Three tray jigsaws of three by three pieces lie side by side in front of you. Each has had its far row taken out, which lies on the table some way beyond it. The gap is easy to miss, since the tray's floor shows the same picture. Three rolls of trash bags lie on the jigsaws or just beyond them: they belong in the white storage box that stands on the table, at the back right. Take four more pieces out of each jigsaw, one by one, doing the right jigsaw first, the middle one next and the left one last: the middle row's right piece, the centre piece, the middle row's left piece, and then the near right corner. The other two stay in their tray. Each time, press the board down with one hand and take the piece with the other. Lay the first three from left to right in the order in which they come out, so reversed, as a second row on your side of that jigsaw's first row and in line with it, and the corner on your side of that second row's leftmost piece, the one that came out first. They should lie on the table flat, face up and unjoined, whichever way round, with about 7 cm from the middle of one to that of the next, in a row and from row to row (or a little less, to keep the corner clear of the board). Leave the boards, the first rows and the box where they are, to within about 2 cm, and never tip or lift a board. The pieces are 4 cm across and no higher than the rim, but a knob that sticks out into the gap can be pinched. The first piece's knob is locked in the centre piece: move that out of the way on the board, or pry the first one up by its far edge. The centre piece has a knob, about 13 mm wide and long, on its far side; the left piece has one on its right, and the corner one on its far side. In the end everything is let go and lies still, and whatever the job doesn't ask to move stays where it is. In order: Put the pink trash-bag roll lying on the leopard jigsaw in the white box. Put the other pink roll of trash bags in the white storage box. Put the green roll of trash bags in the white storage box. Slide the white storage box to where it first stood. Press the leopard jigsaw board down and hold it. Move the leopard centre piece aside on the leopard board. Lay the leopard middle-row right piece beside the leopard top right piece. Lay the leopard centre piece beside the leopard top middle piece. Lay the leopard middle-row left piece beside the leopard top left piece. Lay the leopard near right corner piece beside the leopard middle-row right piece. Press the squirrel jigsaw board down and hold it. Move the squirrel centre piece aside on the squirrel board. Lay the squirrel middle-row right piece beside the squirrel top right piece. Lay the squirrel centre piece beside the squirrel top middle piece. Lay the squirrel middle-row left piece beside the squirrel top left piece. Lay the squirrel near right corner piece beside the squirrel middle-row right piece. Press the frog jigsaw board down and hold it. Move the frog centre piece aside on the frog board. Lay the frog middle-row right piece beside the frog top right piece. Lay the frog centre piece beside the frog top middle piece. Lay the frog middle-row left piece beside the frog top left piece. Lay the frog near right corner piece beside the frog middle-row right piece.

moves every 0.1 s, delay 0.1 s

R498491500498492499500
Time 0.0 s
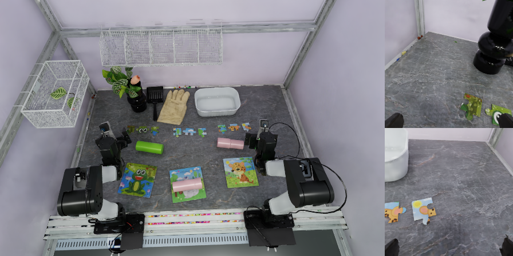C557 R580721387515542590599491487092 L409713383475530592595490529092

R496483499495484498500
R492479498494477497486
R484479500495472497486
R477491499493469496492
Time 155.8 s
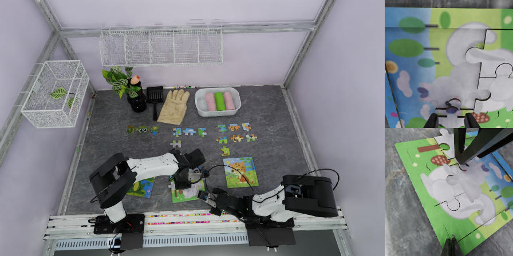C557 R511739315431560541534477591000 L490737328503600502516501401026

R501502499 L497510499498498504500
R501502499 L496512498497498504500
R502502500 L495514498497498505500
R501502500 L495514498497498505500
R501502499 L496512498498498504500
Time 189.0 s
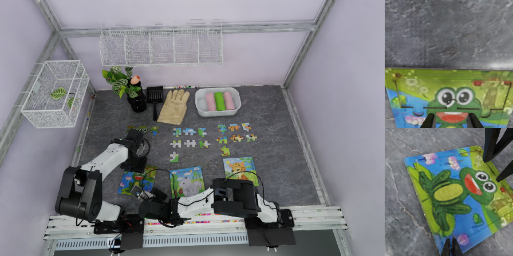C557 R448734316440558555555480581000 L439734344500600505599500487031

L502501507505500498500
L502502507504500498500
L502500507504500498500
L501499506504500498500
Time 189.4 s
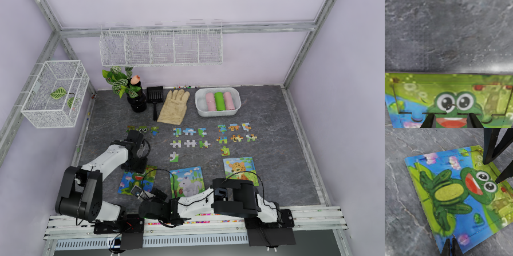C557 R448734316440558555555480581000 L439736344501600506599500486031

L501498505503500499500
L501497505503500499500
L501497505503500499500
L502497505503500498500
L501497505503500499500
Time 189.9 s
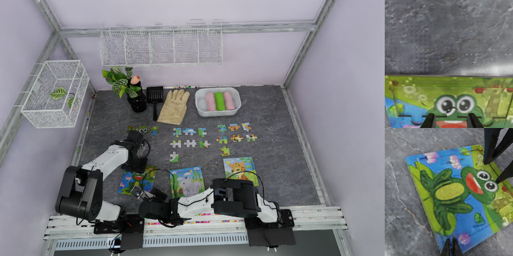C557 R448734316440559555555480581000 L439736345501600507599500486031

L501497504
L501497502
L501497501
L501497501
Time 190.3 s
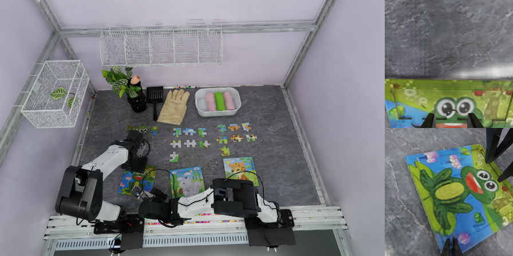C557 R448734316440559555555480581000 L439736346501600509599500486031

L500498501
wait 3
R500498499 L502500498499500500500
R500499498 L503500495499501500500
R500501498500500499500 L503501494498501500500
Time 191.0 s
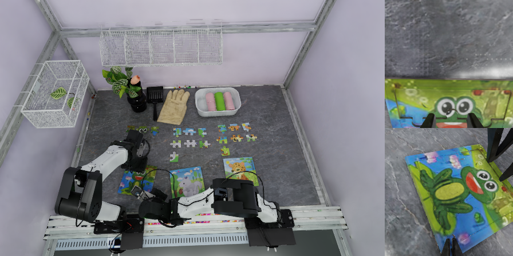C557 R448734316440559555555480581000 L439736346502600510599500486031

R500503497 L503503493497501500500
R501506497 L501506492495501501500
R501508497500500498500 L501509491494501501500
R502510498 L500511490493501501500
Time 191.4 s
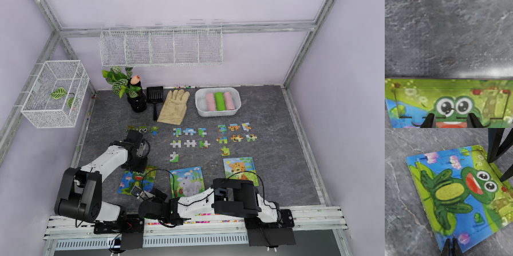C557 R448734316440559554554480581000 L439735346502600510599499486031

R503513498501500497500 L500512490492501502500
R503514498500500497500 L500511490493501502500
R503515498500500497500 L500509491494501501500
R503518498500501497500 L500506493495500501500
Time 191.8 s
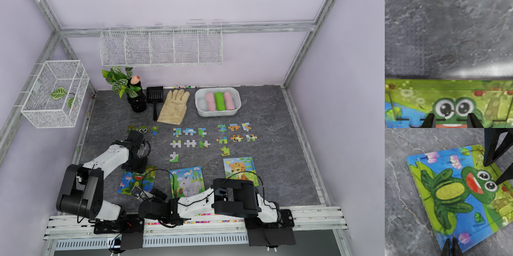C557 R448734316440559554554480581000 L439737345501600506599499486031

R503521499501501496500 L500506493495500501500
R503522499500501496500 L501506493496501501500
R503521499500501497500 L501505493496501501500
R503521499500501496500 L500504494496500501500
R504521499500501496500 L499503495
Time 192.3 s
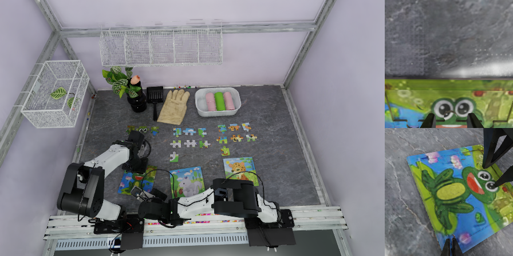C557 R448734316440559554554480582000 L439738344501600504599499485031

R503521499501501496500 L499502497
R504522499500501496500
R504518499500501497500
R502509500
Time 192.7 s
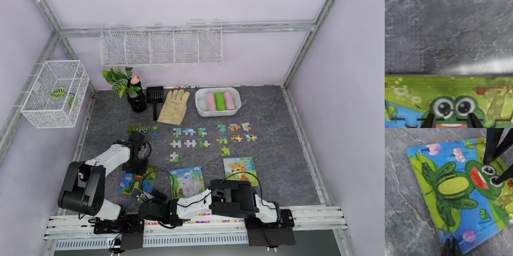C557 R449738315442561554554478582000 L439739343501600502599500485031

R501502501
R501502501
R501502501
R501502501
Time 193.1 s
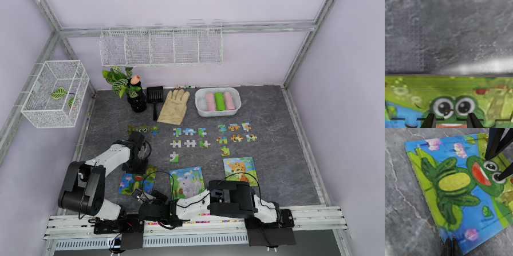C557 R449739315442561555554478581000 L439739343501600502599500485031

R501502501
R501502500
R502502500
R502502500
R502502500
R502502500
R502502500
R502502500
R502502500
R502502500
R501502500
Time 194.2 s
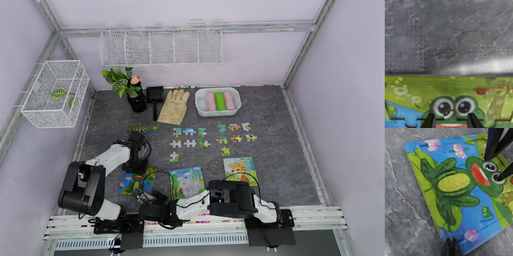C557 R449739315442560555555478581000 L439739343501600502599500485031

R501502500
R501502500
R501502500
R501503500 L500500501
R501504500 L499501501500501500500
R501504500 L499504499499501501500
R501504500 L499506498497501501500
R502504500 L499506498497501501500
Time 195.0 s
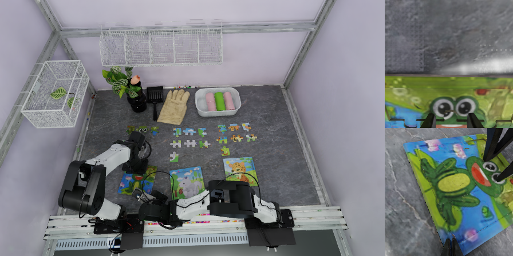C557 R449739315442560555555479581000 L439740342500600500599500486031

R501504500 L499505498
R501503500 L499504499
R501503500 L499504499
R502503500 L499504499
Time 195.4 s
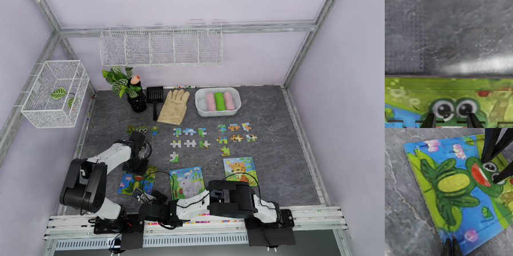C557 R449739315442560555555479581000 L439740342500600499599500486031

R502503500 L499504499
R501503500 L499504499
R502503500 L499504499
R501503500 L500504499499501500476
R501503499 L500504499499501500476
R501503499 L499504498499501501488
R502503500 L499504497
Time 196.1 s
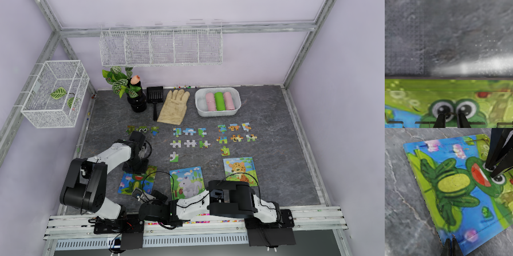C557 R449739315442560555555479581000 L439740343500600499599500485012

R501503500 L499504497
R501503499 L499504497
R501503499 L499500498500501500490
R501503500 L499496499
R502503500 L499496499
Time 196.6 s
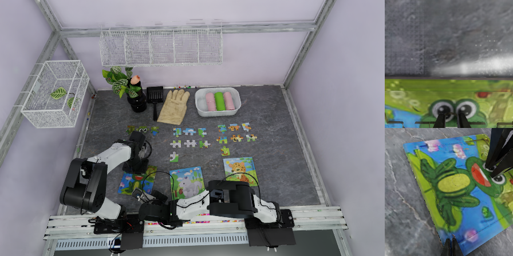C557 R449739315442560555555479581000 L439740343500600499599500485012

R501503500 L500493499
R501503499 L500490499
R501503499 L499489499
R501503499 L499487500
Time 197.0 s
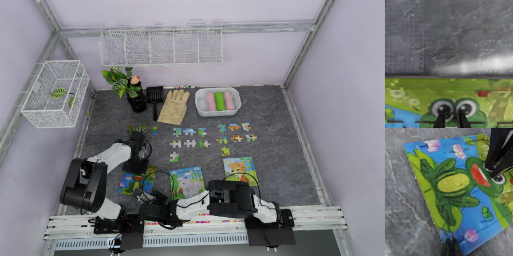C557 R449739315442560555555479581000 L439740342500600498599500485012

R502503500 L500485500
R502503500 L500485500
R502503500 L500486501
R501503499 L500488501
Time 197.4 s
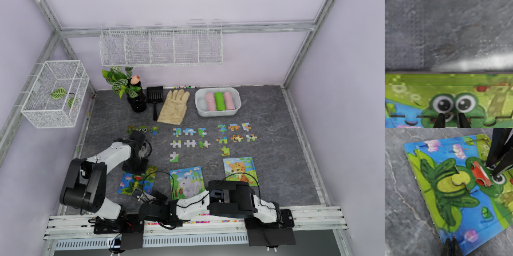C557 R449739315442560555555479581000 L439739342500600497599500485012

R501503499 L500489502503500500490
R502503500 L500489502503500499490
R502503500 L500489502503500499490
R502503500 L500491502
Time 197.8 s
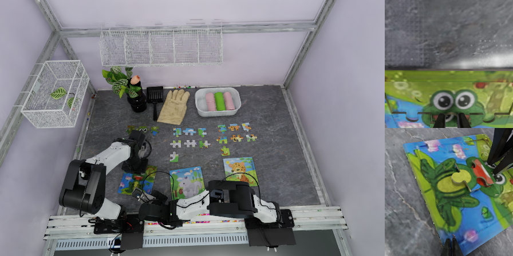C557 R449739315442560555555479581000 L439737342500600498599500485012

R502503499 L500495501
R501503499
R502503499
R502503500
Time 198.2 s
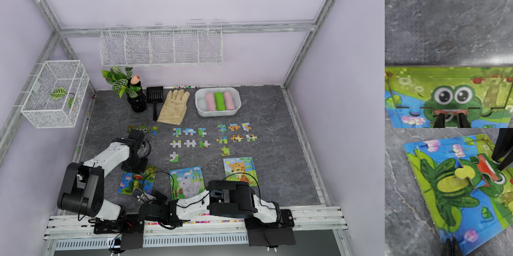C557 R449739315442560555555479581000 L439736342500600499599500484012

R502503500
R502503500
R501503499 L501499501501508500490
R502503499 L502497500500516500490
R502503499 L501498499500523500490
R502503500 L499498498500527500490
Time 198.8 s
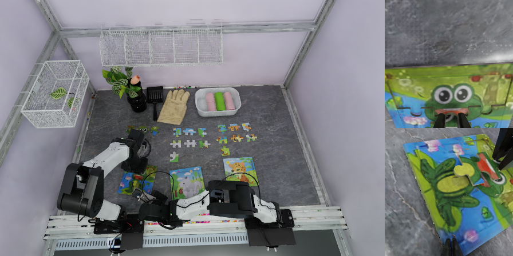C557 R449739315442560555555479581000 L439735342500600499597500477012

R502503500 L498499497500529500490
R502503500 L497500496500530500490
R502503499 L496502495500529501490
R502503499 L494503493499529501490
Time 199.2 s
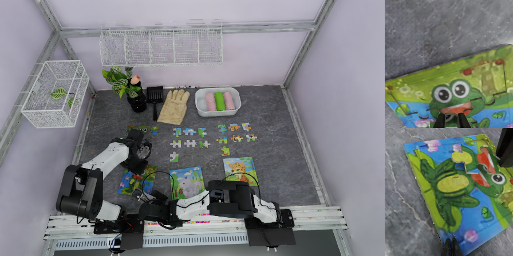C557 R449739315442560555555479581000 L439734342500600501587500451012

R502503499 L493504491498529501490
R502503500 L492505490498530501490
R502503500 L491505488498530501490
R501503499 L491505488498530501490
